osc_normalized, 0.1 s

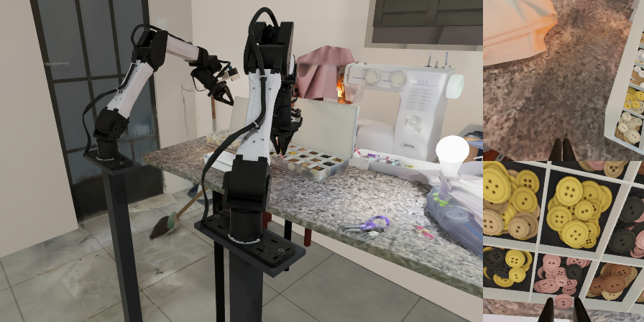R 369 -95 53, 3 -2 -100, 17 -99 3, 13. L 525 295 126, 36 -67 -65, -88 -47 0, 0. Camera -407 -710 391, 66 67 -35, 71 -70 0

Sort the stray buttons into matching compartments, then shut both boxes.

[0.000, 0.000, 0.000, -0.004, 0.002, 0.005, 0.81, 0.001, 0.000, -0.003, 0.000, -0.006, -0.003, 1.00]
